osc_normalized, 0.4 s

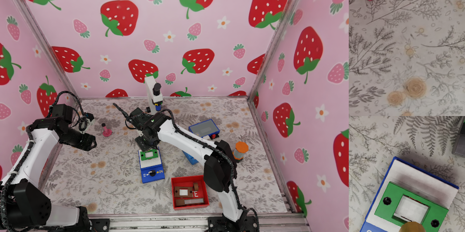R 297 52 166, 27 24 -93, 62 -78 -2, 19. L 302 314 177, 32 -12 -94, -34 -94 0, 68. Camera -141 -67 884, 64 -1 -77, -2 -100 -1

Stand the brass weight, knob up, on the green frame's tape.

[-0.003, 0.000, -0.010, -0.002, -0.004, 0.000, 1.00, 0.000, 0.000, 0.000, 0.000, 0.000, 0.000, -0.43]
